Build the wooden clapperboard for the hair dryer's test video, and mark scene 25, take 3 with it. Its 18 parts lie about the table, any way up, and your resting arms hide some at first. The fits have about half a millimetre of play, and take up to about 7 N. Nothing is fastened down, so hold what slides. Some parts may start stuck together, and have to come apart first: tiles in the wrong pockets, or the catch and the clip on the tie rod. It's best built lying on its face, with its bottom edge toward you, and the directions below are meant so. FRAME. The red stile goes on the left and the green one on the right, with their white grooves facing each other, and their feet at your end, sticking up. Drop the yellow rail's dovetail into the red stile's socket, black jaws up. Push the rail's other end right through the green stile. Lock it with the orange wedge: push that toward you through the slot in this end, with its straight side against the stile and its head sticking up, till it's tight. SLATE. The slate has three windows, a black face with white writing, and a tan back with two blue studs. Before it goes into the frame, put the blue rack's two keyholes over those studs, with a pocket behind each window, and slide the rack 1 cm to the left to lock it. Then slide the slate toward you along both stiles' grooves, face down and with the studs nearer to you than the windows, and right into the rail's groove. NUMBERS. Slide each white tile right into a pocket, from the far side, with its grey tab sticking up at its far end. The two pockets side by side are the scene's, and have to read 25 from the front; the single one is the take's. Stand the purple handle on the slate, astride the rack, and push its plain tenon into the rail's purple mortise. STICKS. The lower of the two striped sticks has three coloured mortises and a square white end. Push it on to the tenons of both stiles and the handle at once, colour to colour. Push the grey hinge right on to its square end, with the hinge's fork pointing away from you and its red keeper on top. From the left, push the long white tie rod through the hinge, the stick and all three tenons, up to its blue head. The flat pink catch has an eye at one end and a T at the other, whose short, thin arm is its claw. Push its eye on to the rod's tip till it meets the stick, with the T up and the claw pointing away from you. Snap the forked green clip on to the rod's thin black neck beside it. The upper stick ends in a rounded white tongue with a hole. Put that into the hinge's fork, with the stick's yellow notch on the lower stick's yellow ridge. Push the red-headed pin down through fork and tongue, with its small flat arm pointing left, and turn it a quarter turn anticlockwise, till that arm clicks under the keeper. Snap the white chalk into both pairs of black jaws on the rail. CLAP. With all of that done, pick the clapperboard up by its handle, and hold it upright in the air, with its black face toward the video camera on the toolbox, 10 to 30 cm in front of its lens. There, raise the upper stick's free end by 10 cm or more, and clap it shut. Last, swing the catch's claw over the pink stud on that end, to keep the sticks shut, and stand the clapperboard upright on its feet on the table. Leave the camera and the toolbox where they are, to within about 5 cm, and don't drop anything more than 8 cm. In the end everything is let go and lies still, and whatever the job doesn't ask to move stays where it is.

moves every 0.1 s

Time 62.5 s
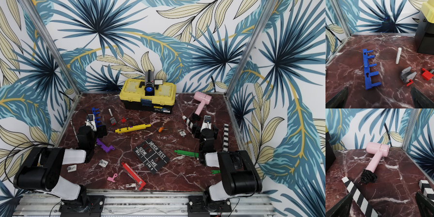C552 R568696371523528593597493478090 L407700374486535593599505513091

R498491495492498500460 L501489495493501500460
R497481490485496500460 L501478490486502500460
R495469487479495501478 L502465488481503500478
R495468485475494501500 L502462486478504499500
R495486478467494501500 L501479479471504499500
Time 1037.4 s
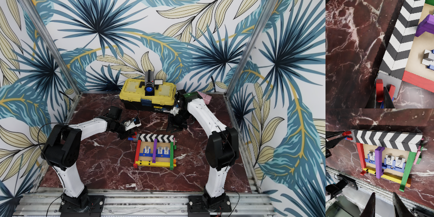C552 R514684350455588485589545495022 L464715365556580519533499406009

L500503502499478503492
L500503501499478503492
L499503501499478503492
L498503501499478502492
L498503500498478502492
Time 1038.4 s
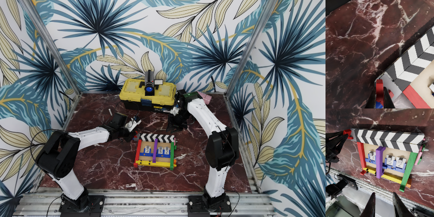C552 R514684350455588485589545495022 L465715365542581542572499431009

L496503499498477502492
L495503498498477502492
L494503498498477501492
L494503497498477501492
L494503497498477501492
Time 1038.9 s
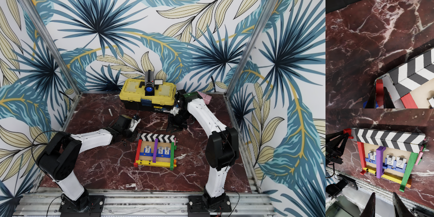C552 R514684350455588485589545495022 L465715366530581550586499450009

L493504497498476501492
L493503497498476501492
L493503497498477501492
L493504497497477501492
L493504498497477501492
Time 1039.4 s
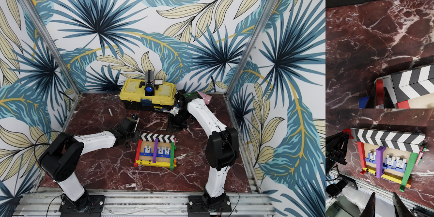C552 R514684350455588485589545495022 L465715366518580557596498472009

L493504497497477501492
L493504497497478501492
L493504497497479501492
L493504497497480501492
L493504497497481501492
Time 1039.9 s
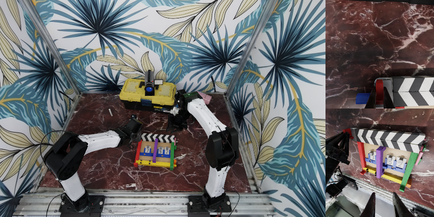C552 R514684350455588485589545495022 L465715366506581559600498493009

L493504497497486501492
L494504497497490501492
L494504497497494501492
L494504497497494501492
L494504497498495502492
L494503497498495502492
L494504496498495502492
L494504496497495501492
L494504497498495501492
L494504497498495501492
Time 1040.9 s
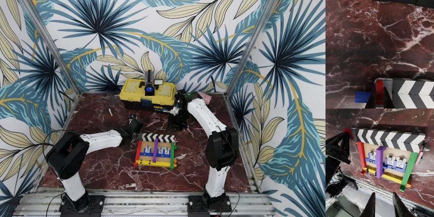C552 R514684350455588485589545495022 L465715366503581559600497499009

L494504497497495501492
L494504497497496502492
L494504497497496502492
L495503496498496502492
L495503496498496501492
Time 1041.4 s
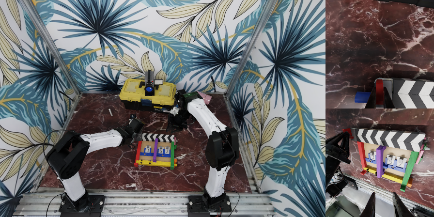C552 R514684350455588485589545495022 L465715366502581559600497500009

L494503496498497501492
L495504496498497502492
L495503496498497502492
L495503497498498502492
L495503497
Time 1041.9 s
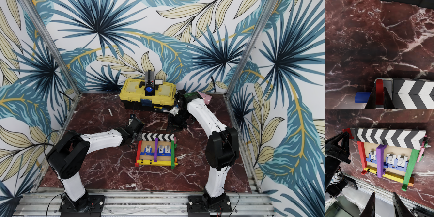C552 R514684350455588485589545495022 L465715366501581559600497503009

L496503497
L497503497
L497503497
L500501499500502501492
L503500501501504500492
L503499501501504500492
L502499501501504500492
L503500500501504500540
L503500500501504500540
L504496500501504499528
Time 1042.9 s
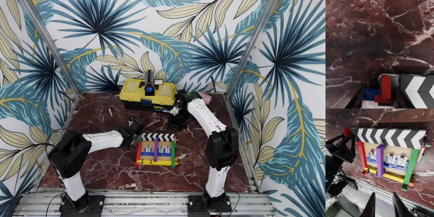C552 R514684350455588485589545495022 L463718363498583556600500503047

L509484507505504497500
L509478502505504496500
L509472498505504496500
L507464492505503496500
L507455489506503496500
L497451504514501494500
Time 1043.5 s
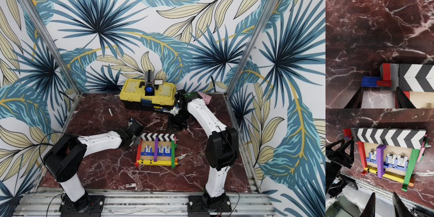C552 R514684350455588485589545495022 L463715359498584554600502501047

L485453519521499493500
L484462524521499494500
L480464536525498494500
L481462545530499494500
L482461545531499494500
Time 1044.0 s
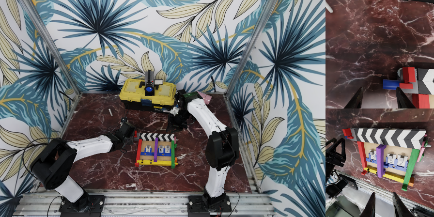C552 R514684350455588485589545495022 L452714361497578562600500504047

L481458549533498495500
L481456552536498496500
L482456550535497496500
L479460549534496498485
L477464549534496500485
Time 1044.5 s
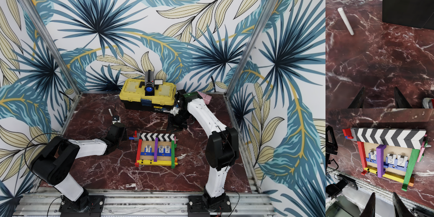C552 R514684350455588485589545495022 L441714372494562578600499509037

L477465546533496501491
L474465545533494502500
L473462545534494502500
L474461543534494502500
L474463540532494503500
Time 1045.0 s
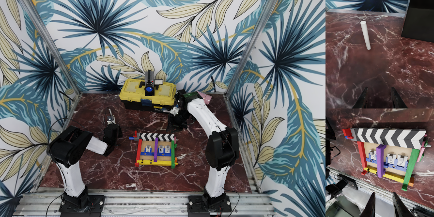C552 R514684350455588485589545495022 L429720382484546587599501517033

L479462537530495503500
L483461535528496502500
L487457534527496502500
L490455532526497501500
L493457529523498501500
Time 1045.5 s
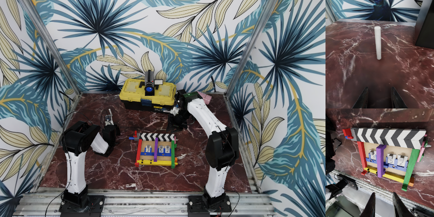C552 R514684350455588485589545495022 L422723389479535591598503522033

L495460526520499500500
L497462524518499500500
L498464523516500500500
L499466522515500500500
L498468521514500500500
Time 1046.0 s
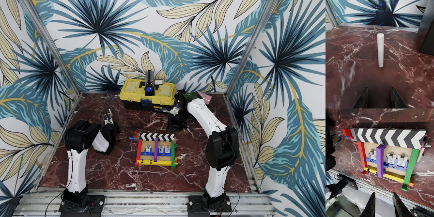C552 R514684350455588485589545495023 L421722393477530592597502523033

L499468519514500500500
L500468516513501500500
L500469514513501500500
L500469513512501501500
L500469513512501501500
